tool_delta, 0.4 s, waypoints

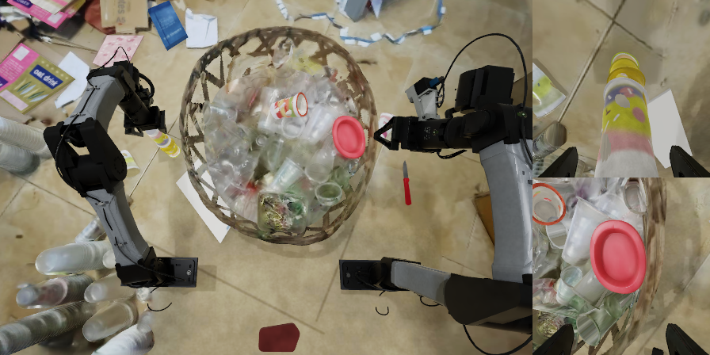R 288 552 241, -36 87 33, 93 36 7, 74. L -383 778 361, 0 99 -12, 99 2 15, 76. Camera 964, -1 97 25, 100 1 0

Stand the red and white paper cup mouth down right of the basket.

R500500500500500500501 L497511401497507510501
